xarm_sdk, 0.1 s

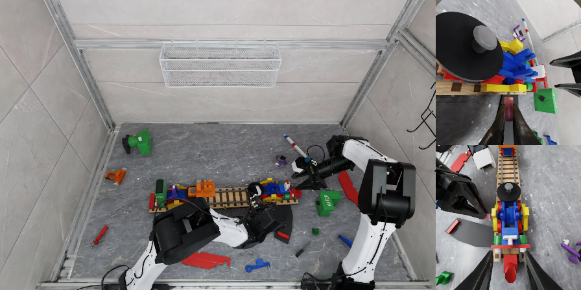R 354 -234 103, -5 72 -69, 100 6 -1, 45. L 282 -144 51, 72 -46 -51, 5 -71 71, 12. Camera -120 65 888, 64 -1 -77, 0 -100 1
right.set_servo_cartesian([354.2, -234.2, 102.9, -179.2, -46.2, 92.6])
right.set_gripper_position(407)
left.set_servo_cartesian([282.3, -144.4, 51.1, 125.9, -29.2, 37.8])
left.set_gripper_position(109)

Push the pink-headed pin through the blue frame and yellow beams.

right.set_servo_cartesian([356.9, -238.2, 105.8, -180.3, -45.3, 93.6])
right.set_gripper_position(415)
left.set_gripper_position(0)
